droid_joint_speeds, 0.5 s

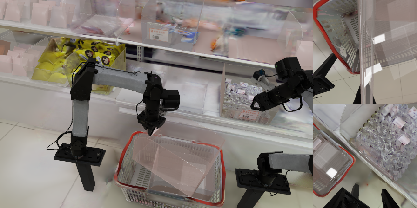R joints 18 51 75 -82 -5 -17, 171 -332 568, 48 24 -85, 56 -82 8, 59. L joints -75 101 85 -76 3 -51, 72 95 419, -7 3 -100, -41 -91 0, 3. Camera -555 11 1118, 76 8 -64, 14 -99 4

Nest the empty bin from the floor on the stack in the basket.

[-0.01, 0.01, 0.00, 0.00, -0.02, 0.00, 0.37, 0.02, 0.03, -0.17, 0.16, 0.01, -0.49, 1.00]
